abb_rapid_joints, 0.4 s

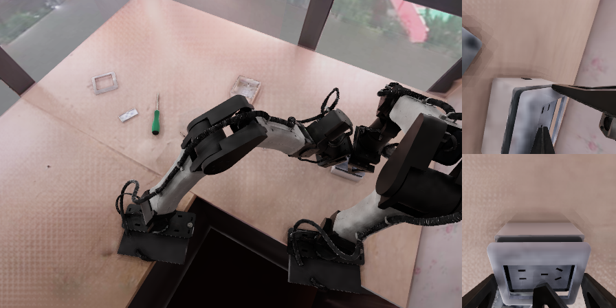R joints -18 95 60 -57 -1 86, 259 -310 58, -2 1 -100, -97 24 3, 86. L joints -59 128 83 6 18 -77, 258 -291 56, 13 -79 -60, 11 -59 80, 0. Camera -114 6 733, 44 7 -90, 15 -99 0
T_ROB_R: MoveAbsJ [-17.6,94.7,59.8,-56.5,-0.5,86.3], vmax, fine, tool0;
T_ROB_R: g_MoveTo 85.6;
T_ROB_L: MoveAbsJ [-58.7,128.1,82.7,6.1,17.6,-76.8], vmax, fine, tool0;
T_ROB_L: g_MoveTo 0.0;

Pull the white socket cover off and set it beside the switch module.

T_ROB_R: MoveAbsJ [-17.7,94.5,59.3,-55.6,-0.3,86.2], vmax, fine, tool0;
T_ROB_R: g_MoveTo 69.8;
T_ROB_L: MoveAbsJ [-56.6,115.9,75.5,2.5,19.0,-75.7], vmax, fine, tool0;
